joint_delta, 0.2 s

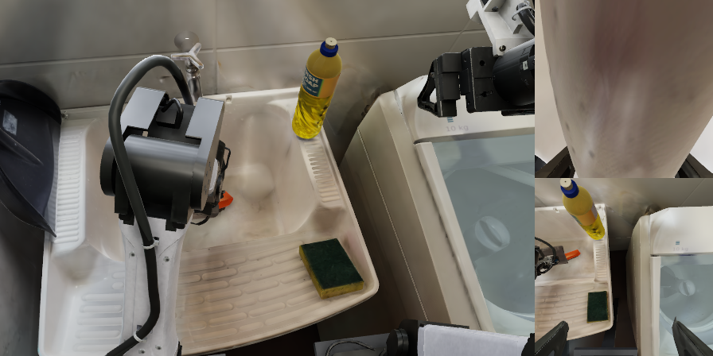R joints -13 77 99 -84 -5 -12, 273 -224 567, 48 -1 -88, 1 -100 2, 92. L joints -14 130 54 -1 -41 68, 374 203 159, 33 60 -72, -88 -7 -46, 79. Camera -18 92 902, 49 -16 -86, -13 -99 11

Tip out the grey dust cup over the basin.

L473496511482445560481
